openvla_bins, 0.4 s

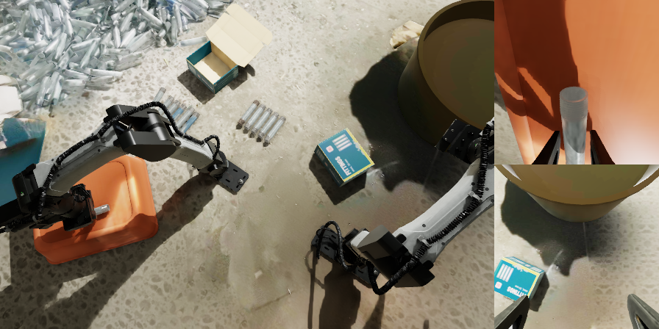R 482 -33 725, 30 -10 95, 82 53 -21, 94. L -412 128 876, 1 31 95, -35 -89 30, 30. Camera 983, 0 -33 -95

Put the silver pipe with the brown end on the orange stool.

128 128 128 128 128 128 255 136 93 88 108 96 159 81
